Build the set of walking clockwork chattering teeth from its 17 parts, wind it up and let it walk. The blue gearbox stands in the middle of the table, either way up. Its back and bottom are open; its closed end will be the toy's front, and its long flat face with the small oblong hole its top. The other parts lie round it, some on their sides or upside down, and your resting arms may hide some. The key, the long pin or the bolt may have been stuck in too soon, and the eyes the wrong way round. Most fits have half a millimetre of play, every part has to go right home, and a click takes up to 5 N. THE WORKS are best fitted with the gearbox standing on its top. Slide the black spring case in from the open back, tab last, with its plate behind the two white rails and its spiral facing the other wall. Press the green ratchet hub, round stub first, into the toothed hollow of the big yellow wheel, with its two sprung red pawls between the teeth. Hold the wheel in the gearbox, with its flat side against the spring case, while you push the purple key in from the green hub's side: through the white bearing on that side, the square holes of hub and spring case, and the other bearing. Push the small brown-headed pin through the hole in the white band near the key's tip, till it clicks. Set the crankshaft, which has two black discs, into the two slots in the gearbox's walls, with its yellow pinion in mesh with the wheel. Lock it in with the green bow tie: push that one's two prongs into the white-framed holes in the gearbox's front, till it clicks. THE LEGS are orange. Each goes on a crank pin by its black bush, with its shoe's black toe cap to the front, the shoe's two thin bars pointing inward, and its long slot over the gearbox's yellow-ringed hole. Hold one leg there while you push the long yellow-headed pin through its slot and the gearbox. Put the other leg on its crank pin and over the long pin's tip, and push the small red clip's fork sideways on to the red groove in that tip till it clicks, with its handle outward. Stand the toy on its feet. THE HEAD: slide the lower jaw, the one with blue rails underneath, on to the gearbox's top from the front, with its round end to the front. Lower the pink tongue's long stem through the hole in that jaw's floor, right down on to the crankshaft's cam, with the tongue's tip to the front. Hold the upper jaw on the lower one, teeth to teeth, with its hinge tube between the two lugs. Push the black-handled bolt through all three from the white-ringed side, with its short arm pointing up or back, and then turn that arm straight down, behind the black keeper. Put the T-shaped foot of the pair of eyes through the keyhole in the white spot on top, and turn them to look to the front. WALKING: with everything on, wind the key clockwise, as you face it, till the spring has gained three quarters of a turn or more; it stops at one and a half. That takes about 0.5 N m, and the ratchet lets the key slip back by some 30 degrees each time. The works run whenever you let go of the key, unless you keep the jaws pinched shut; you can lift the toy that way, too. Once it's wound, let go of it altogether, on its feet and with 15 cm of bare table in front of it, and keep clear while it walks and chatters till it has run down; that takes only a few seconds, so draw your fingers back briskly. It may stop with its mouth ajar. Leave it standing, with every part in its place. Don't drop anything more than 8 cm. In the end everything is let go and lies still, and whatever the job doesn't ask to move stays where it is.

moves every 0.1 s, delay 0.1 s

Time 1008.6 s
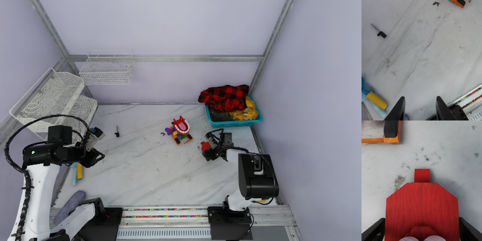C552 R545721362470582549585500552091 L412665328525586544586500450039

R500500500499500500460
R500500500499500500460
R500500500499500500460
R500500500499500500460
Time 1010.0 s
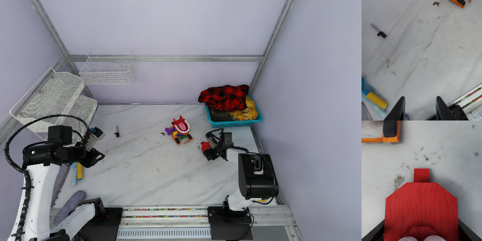C552 R545721362470583548585501552080 L412665329525586544587500450039

R499469499 L532509522512500493500
R498459501 L535508527515498491500
R498457504503500500490 L529504529516496492500
R495454506502500500490 L528502534517494491500
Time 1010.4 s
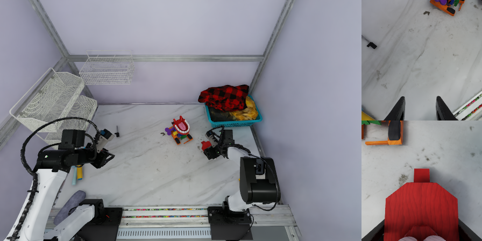C552 R545715362471584545586502552080 L423670331533581548584499445039

R492454505500499499490 L529500537519494490500
R491455504499499499490 L530499536519494490500
R488453506 L530497536520494490500
R487453506499500499490 L530493538521494489500
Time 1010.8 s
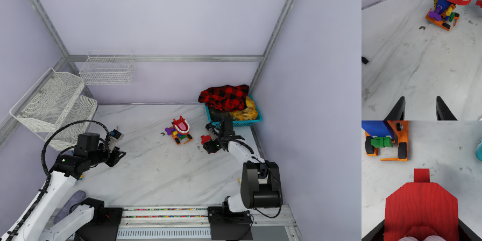C552 R543704364471585544585502552080 L433675338538573557584498446039

R484452508498501499490 L532493538522494489500
R481453510498501499490 L532493538522494489500
R479459511496501499490 L533493538522494488500
R479466509494501498490 L533490538522494487500
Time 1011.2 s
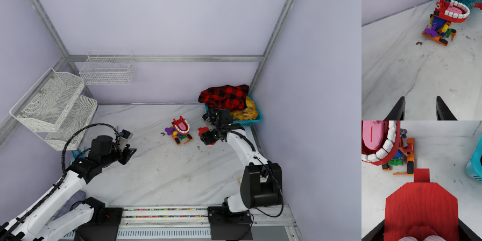C552 R537688369472586543585501553080 L443679345543562566584499446039

R476469510494502498490 L533488538523495487500
R474469510495502498490 L534486537524495486500
R473470511496502498490 L534484535524495486500
R471474512497502497490 L534483534525496485500
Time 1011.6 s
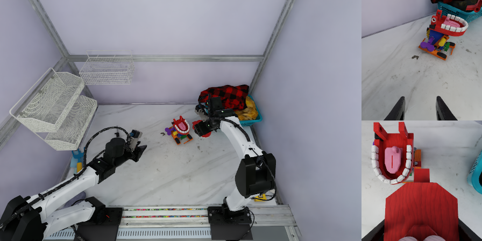C552 R528679374473589538584503554080 L454685353547550573584500446039

R469477513497502497490 L534480534525496484500
R468480513497502497490 L533479532525496484500
R467485515497502497490 L534477531526496484500
R468490516497503497490 L534475529526496483500
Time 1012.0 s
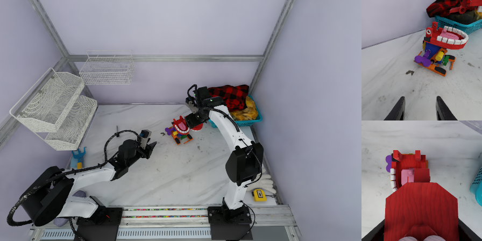C552 R516673380475591534584502554080 L465690362550536579585501447038

R470493514497503497490 L531473527525496483500
R476499512498503497490 L528467525524496483500
R483502509499502498490 L524460523524497484500
R488502507 L519461519521497485500
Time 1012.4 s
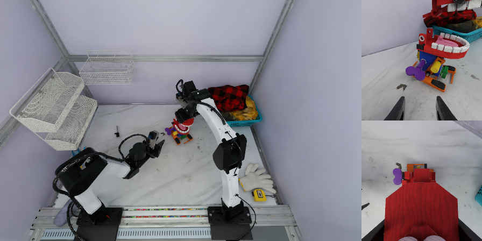C552 R505673386478593531584502554080 L475694368551522583585501447038

R490500508501502499490 L515467515518497488500
R493499507 L509472509514498491500
R495500504 L506476505511498493500
R497501502 L502478503509498495500
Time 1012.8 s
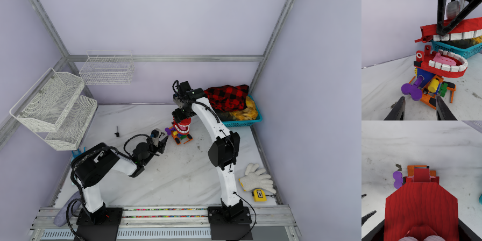C552 R503676388480594529585501553080 L479691372551508585586500449038

R498503503 L502481502508499496500
R497501505504500501490 L502485502506499497500
R495498506505500502490 L503486502506499497500
R495494506506500502490 L502488502505499498500
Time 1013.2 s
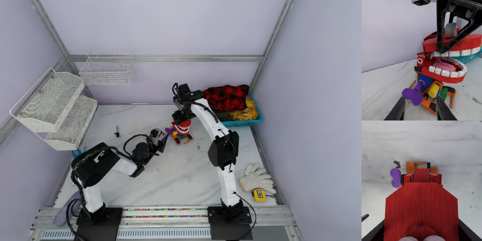C552 R503680388482595527585502552080 L479688372551504586586500449038

R496493505506500502490 L502492501503499498500
R497490504505500502490 L500496500
R497488505506500502490
R497486505506500502490
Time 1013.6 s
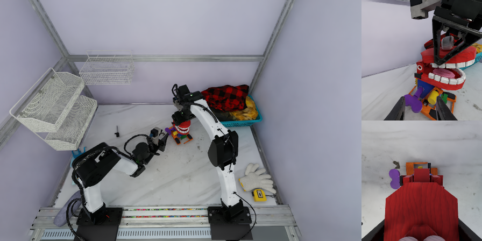C552 R503682388482595527585501552080 L480685373550500587587500450038

R497486505506500502490
R498487503505500502490
R499488502504500502490
R500489500503500502490
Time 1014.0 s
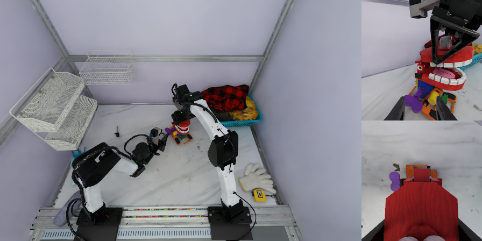C552 R502681389481594529585501552080 L480685373550500587587500450038

R500490500
R500494499
hold
hold
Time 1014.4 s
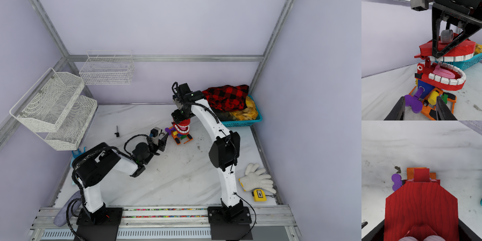C552 R502678389480593532585500552080 L480685373550500587587500450038

hold
R500502500
R500502500
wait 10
R500504500501500499490
R499507500
R499507499
hold
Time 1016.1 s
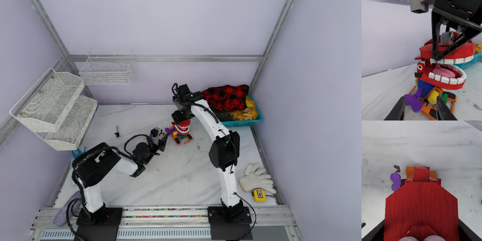C552 R502681389481593530585500552080 L480686373550500587587500450038

R498498502503499501490
R498499502503499501490
R498499501503499501490
R499499501503499501490
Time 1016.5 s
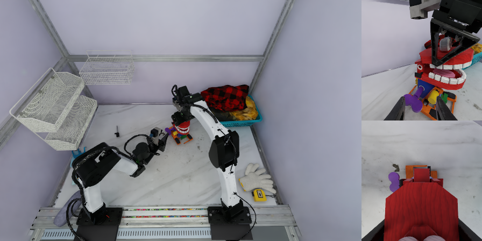C552 R502683389482594530585500552080 L480686373550500587587500450038

R498498501504499501490
R498496501504499502490
R498496502504499502490
R498496502504499502490
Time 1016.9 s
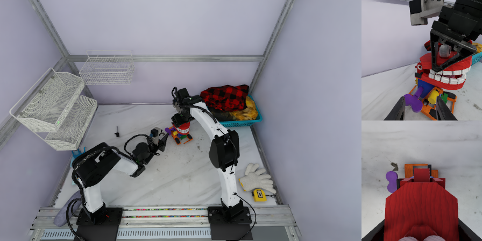C552 R502686389482594529585500552080 L480686373550500587587500450038

R498495502504499501490
R499495501503499501490
R499495500
R499495500
